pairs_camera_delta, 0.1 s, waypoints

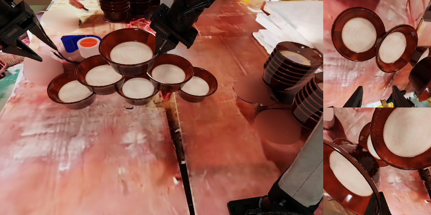R -7 -144 427, -46 42 78, 82 54 19, 5. L -287 -139 409, 34 43 84, 79 -61 -1, 43. Camera 465, 7 -63 -78

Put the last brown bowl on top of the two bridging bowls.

R: position x=+5 y=-12 z=+40 rotation rx=-2.0 ry=-1.7 rz=-3.1 grip=-5 | L: position x=-1 y=+0 z=+1 rotation rx=+0.3 ry=+0.1 rz=+0.0 grip=+1
